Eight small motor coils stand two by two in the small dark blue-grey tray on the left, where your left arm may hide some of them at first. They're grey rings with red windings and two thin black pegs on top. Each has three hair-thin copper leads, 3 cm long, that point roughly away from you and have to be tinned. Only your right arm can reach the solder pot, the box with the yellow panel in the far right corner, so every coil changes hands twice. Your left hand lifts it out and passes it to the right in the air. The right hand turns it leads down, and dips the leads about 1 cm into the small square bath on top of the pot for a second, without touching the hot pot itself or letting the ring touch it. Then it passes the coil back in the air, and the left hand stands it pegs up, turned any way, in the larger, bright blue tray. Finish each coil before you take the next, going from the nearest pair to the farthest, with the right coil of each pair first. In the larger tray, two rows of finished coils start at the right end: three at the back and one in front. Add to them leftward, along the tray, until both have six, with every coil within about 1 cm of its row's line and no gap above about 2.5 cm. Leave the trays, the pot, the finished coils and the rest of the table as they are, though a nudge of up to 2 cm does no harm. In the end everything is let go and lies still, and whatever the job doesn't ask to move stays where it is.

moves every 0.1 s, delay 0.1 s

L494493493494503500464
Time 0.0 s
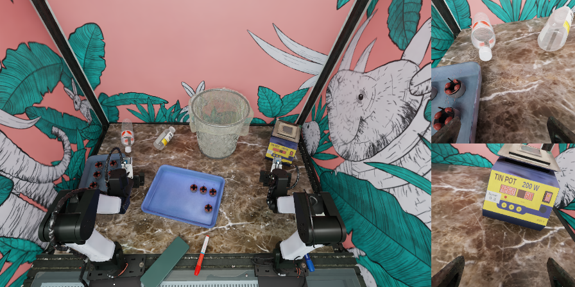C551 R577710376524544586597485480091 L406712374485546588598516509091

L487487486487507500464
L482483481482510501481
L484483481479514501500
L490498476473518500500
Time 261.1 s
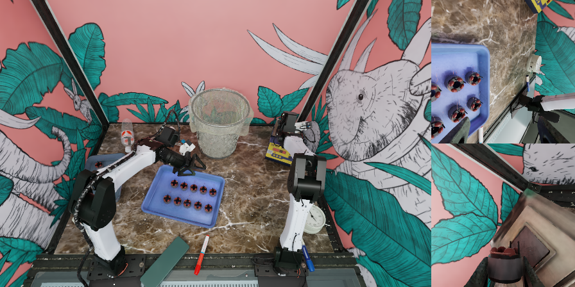C551 R599690433537548579528575441035 L489686357579561495561421493070

R505505502
R505503501
R504500500
R502498500
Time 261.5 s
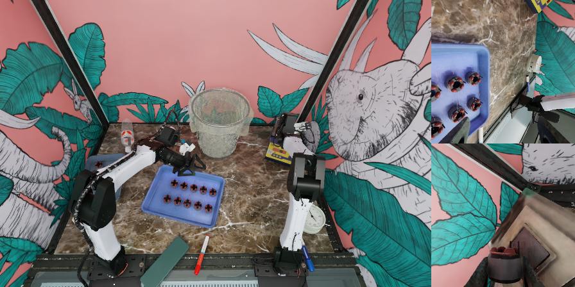C551 R599691434538548579528575441035 L489686357579561495561421493070

R501498500
hold
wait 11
R500481500
R500464500
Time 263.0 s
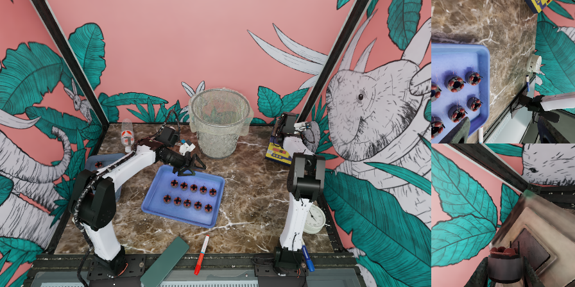C551 R600691434538548579528576441035 L489686357579561495561421493070

R493453486503494496490
R487447472507487492490
R480455459508482489490
R476455461511479487490
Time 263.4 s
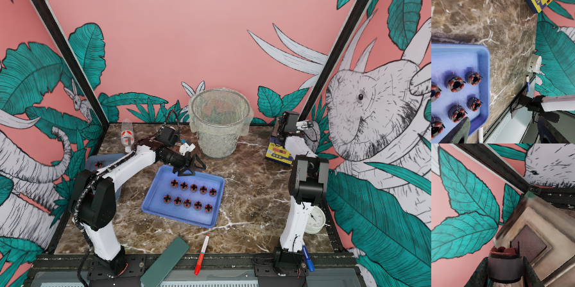C551 R598686428536548580533574441035 L489686357579561495561421493070

R479456473513481488490
R476462475514481488490
R473466474514480488490
R475470474513481489490
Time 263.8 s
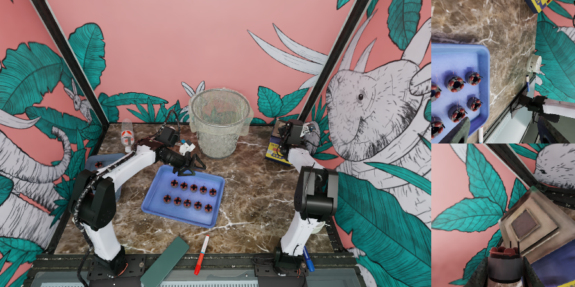C551 R592681416526541588547574452035 L489686357579561495561421493070

R472469474514481488490
R470468473515480487490
R471471475514481488490
R469473474514480488490
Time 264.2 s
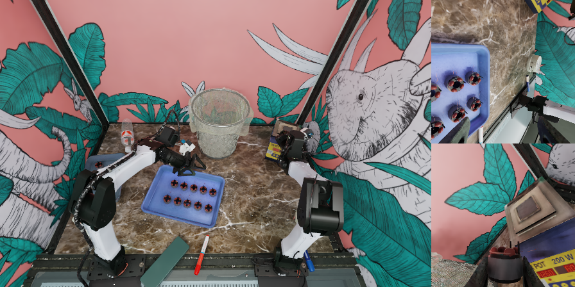C551 R586680406515534593560572464035 L489686357579561495561421493070

R465474474515479487490
R467478475514481488490
R465479474514481488490
R461480474515479488490
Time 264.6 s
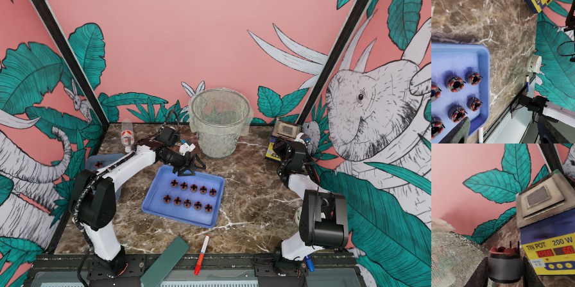C551 R579680397503527596570568479035 L489686357579561495561421493070

R462481475514480489490
R459483475514479488490
R457484474515479487490
R460485475514480488490
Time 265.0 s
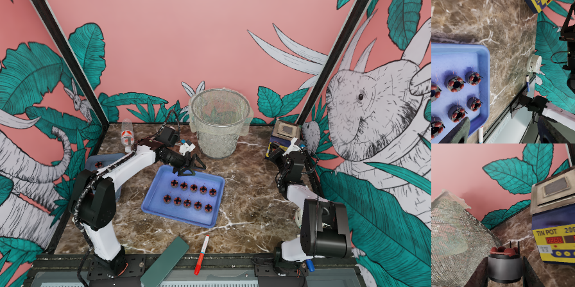C551 R570680389489521597577563495035 L489686357579561495561421493070

R459487474514479488490
R458487474515479488490
R460488476514480489490
R457491475514480489490
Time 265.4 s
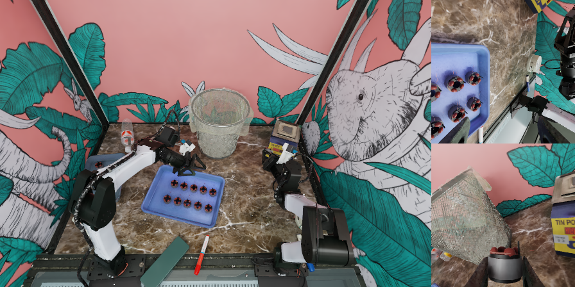C551 R560682382474516595582556513035 L489686357579561495561421493070

R457491474514480488490
R460491475513481489490
R459492475514480489490
R458494475514480489490
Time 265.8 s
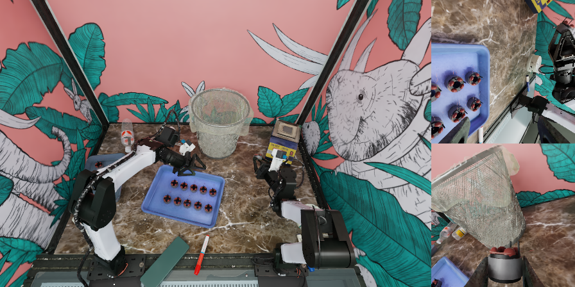C551 R549684375460512591583548530035 L489686357579561495561421493070

R460496477513481489490
R458500477512481489490
R457502477512481489490
R461505478511482490490
